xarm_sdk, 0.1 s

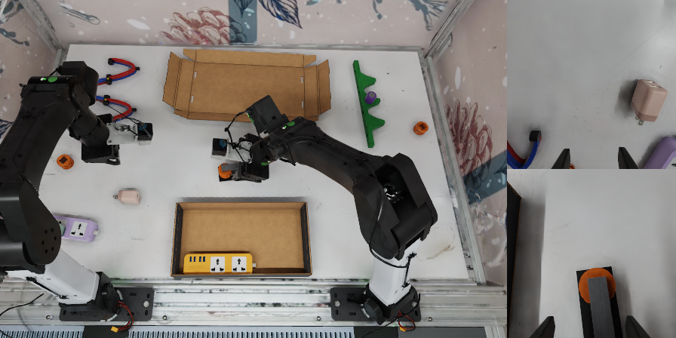R 318 19 60, 0 58 -82, 100 0 0, 55. L 325 300 118, 1 -8 -100, -99 -17 0, 37. Camera -12 -4 847, 38 -2 -92, 0 -100 2
right.set_servo_cartesian([317.7, 18.8, 59.5, 179.8, -35.1, 90.0])
right.set_gripper_position(507)
left.set_servo_cartesian([325.4, 300.4, 117.8, 180.0, -4.8, -80.5])
left.set_gripper_position(338)

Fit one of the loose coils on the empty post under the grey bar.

right.set_servo_cartesian([321.6, -5.6, 95.4, 179.7, -35.6, 85.8])
right.set_gripper_position(517)
left.set_servo_cartesian([325.1, 300.6, 117.8, 180.0, -4.8, -80.5])
left.set_gripper_position(335)
